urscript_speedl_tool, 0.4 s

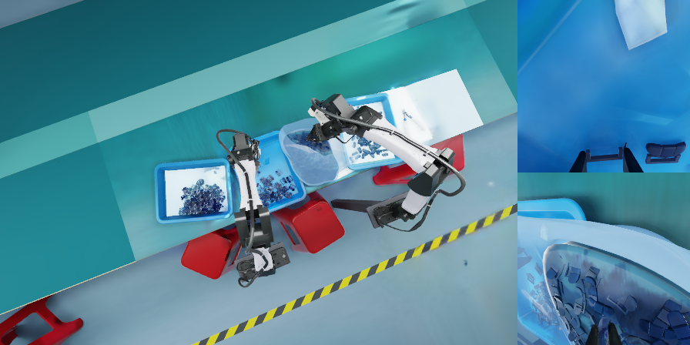R 208 846 230, -50 86 -7, 82 50 29, 5. L -49 951 120, 2 100 -2, 93 -3 -36, 24. Camera 971, 0 99 11, 100 0 0

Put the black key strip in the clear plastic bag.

speedl(in_tool([0.002, -0.001, 0.001, 0.00, 0.01, -0.01]), a=5) # right
rq_move(255) # right
speedl(in_tool([0.000, 0.001, 0.000, 0.00, 0.00, 0.00]), a=5) # left
rq_move(228) # left
